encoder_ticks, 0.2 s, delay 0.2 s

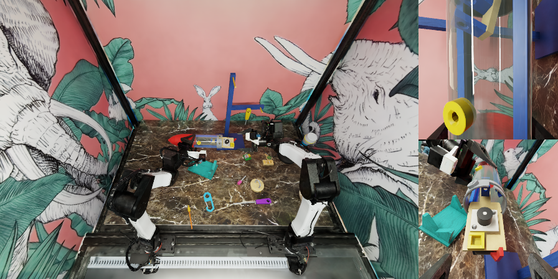R joints 6 109 76 -7 -70 -63, 432 -101 196, 17 96 -24, 91 -6 41, 80. L joints -15 98 39 54 14 84, 441 134 182, 86 -50 -8, -13 -7 -99, 71. Camera -106 52 886, 62 0 -78, 0 -100 0
2122,3293,2914,1972,1254,1327,80,1881,3162,2496,2665,2204,3007,71

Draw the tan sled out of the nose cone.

2133,3328,2923,1993,1251,1339,80,1881,3162,2496,2665,2204,3007,30
